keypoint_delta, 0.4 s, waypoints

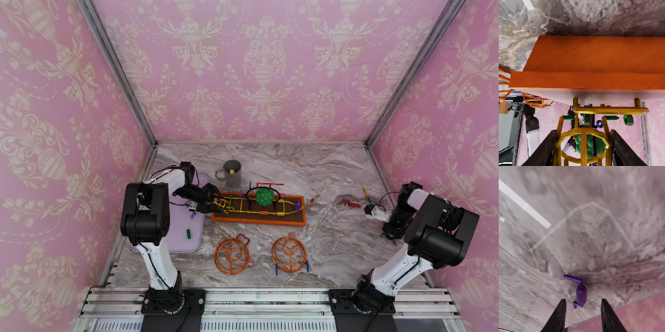R 548 852 345, 14 98 -12, 68 -1 73, 34. L -115 795 441, 77 63 -5, 6 1 100, 51. Camera 882, 0 78 63, 100 0 0

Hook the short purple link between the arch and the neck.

R501516499504500504498499497 L500500500498500459502500541
